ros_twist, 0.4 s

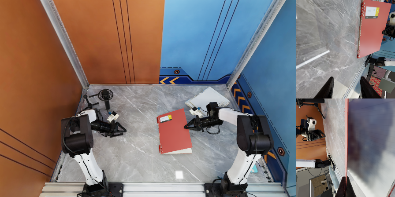R 320 -149 90, -1 88 -47, 2 -47 -88, 2. L 297 231 74, 2 -84 -54, 0 -54 84, 45. Camera -111 77 890, 63 0 -77, 0 -100 0

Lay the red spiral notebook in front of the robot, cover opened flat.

right_twist: {linear: {x: -0.019, y: -0.006, z: -0.001}, angular: {x: 0.00, y: 0.00, z: 0.04}}
right_gripper: {position: 0.000}
left_twist: {linear: {x: 0.000, y: 0.000, z: 0.000}, angular: {x: 0.00, y: 0.00, z: 0.00}}
left_gripper: {position: 0.045}
